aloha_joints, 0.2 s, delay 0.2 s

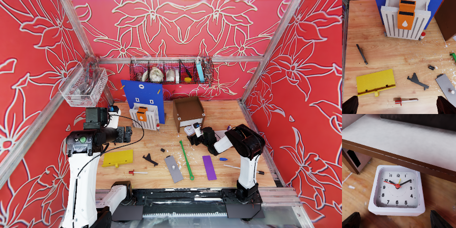R joints 27 114 37 46 -7 -4, 393 -91 18, 72 47 -51, 55 -84 0, 84. L joints 2 56 85 -80 4 6, 207 300 330, 63 -5 -78, -8 -100 0, 93. Camera -153 63 862, 66 0 -75, -1 -100 -1
[0.043, 0.980, 1.483, -1.404, 0.075, 0.098, 1.00, 0.468, 1.983, 0.640, 0.808, -0.115, -0.064, 0.90]

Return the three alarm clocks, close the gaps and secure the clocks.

[0.043, 0.980, 1.483, -1.404, 0.075, 0.098, 1.00, 0.482, 2.037, 0.716, 0.803, -0.088, -0.048, 0.91]
